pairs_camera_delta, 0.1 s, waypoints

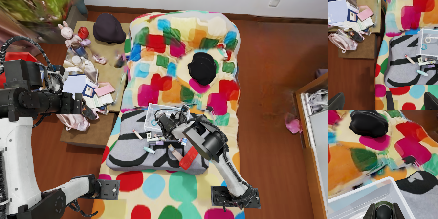R 113 30 996, 48 -48 74, 84 50 -22, 20. L -330 -25 596, 2 -5 100, 100 6 -1, 94. Camera 1016, 1 -41 -91

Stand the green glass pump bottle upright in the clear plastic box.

R: position x=+0 y=+3 z=+14 rotation rx=-0.7 ry=-1.2 rz=+0.5 grip=-12 | L: position x=+0 y=+0 z=+0
